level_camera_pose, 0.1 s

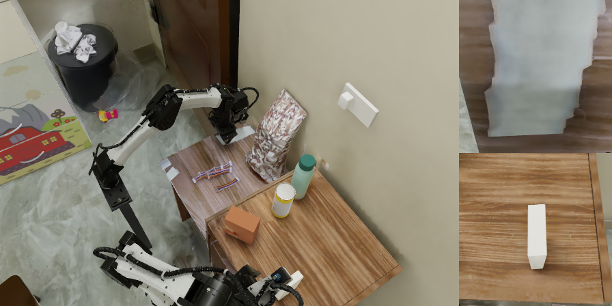R 94 884 179, 59 70 40, 55 0 -83, 94. L -26 1241 888, -2 100 0, 51 1 -86, 78. Camera 1285, 0 84 54, 100 0 0
R524721295559570540555500417094 L493810472498600500551501414078

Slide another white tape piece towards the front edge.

R523721295559570540555500417094 L494811473498600500550501414078
